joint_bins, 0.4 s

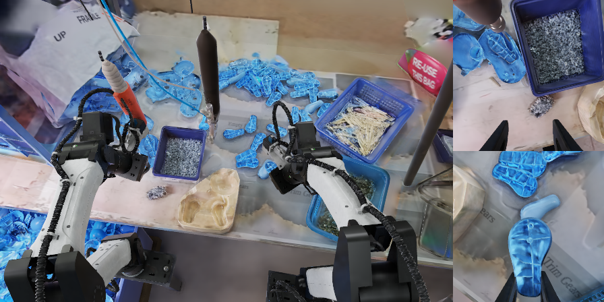R joints 15 83 51 -42 -10 -27, 277 -127 87, 22 24 -95, 69 -73 -2, 24. L joints 17 62 46 -53 13 26, 235 260 137, 41 -12 -91, -21 -98 3, 46. Camera -78 -44 851, 48 9 -87, 16 -99 -2

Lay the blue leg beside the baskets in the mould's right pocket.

155 110 118 122 136 153 34 75 140 141 125 103 74 129
